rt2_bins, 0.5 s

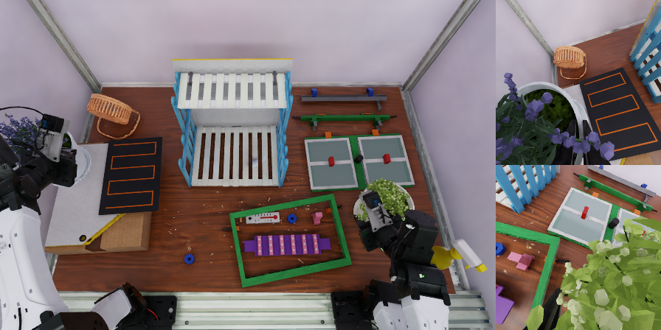R 217 -299 104, 73 15 -67, 36 -92 18, 43. L 336 423 265, 76 -2 -65, -21 -95 -22, 9. Camera 9 11 875, 42 0 -91, -2 -100 -1

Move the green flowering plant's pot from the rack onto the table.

0 128 128 128 127 128 127 135 128 128 128 128 128 128 255
